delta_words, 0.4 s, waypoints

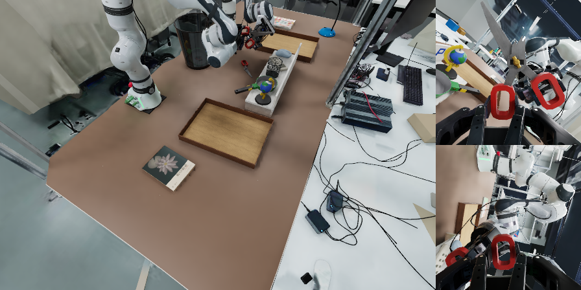R 142 559 1187, 48 0 88, -22 -97 12, 41. L 181 626 1172, -48 0 -88, -64 -68 35, 41. Camera 866, -1 82 57, 100 1 0

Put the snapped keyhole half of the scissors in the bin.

R right 2 up 10 tipaway 3 tipleft 6 close 40 L right 7 down 3 near 3 tipnear 3 tipright 6 close 39
